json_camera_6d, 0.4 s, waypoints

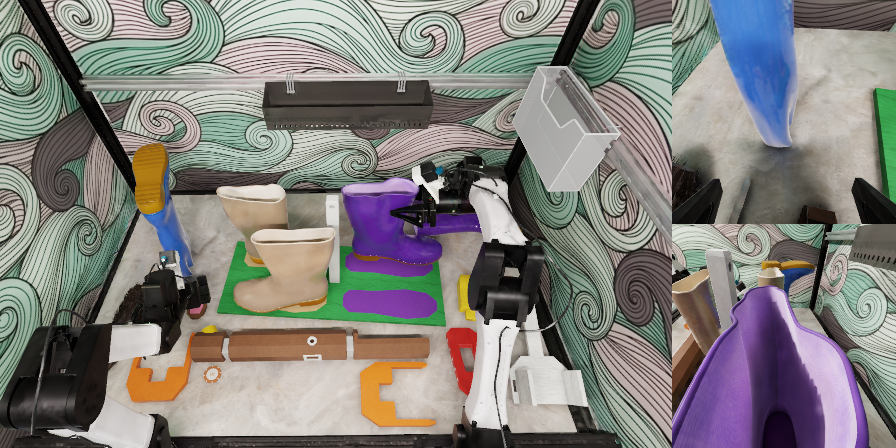R 137 -49 880, -98 2 21, 11 -81 58, 56. L -385 145 960, -20 -31 93, 98 -14 16, 94. Camera 888, -1 -64 -77
{"right": {"position": [0.137, -0.049, 0.880], "rotation": [-0.177, -0.586, -0.790, 0.106, -0.810, 0.577], "gripper": 0.056}, "left": {"position": [-0.385, 0.145, 0.960], "rotation": [-0.078, -0.942, -0.326, 0.977, -0.137, 0.161], "gripper": 0.094}}

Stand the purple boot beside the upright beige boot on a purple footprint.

{"right": {"position": [0.137, -0.044, 0.876], "rotation": [-0.153, -0.647, -0.747, 0.115, -0.763, 0.636], "gripper": 0.016}, "left": {"position": [-0.385, 0.145, 0.960], "rotation": [-0.078, -0.942, -0.326, 0.977, -0.137, 0.161], "gripper": 0.094}}
